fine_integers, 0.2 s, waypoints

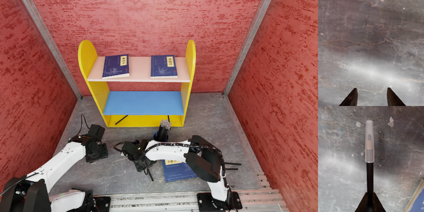R 176 43 46, 17 4 -98, 43 -90 4, 7. L 218 281 75, 22 8 -97, 33 -94 -1, 41. Camera -125 -22 855, 66 -2 -75, -3 -100 0
17638,4309,4620,30495,6960,2819,716,21833,28147,7541,-30302,-5185,-3582,4123

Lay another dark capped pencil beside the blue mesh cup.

18115,6358,6155,30889,6127,3229,0,21817,28150,7539,-30299,-5200,-3582,4212
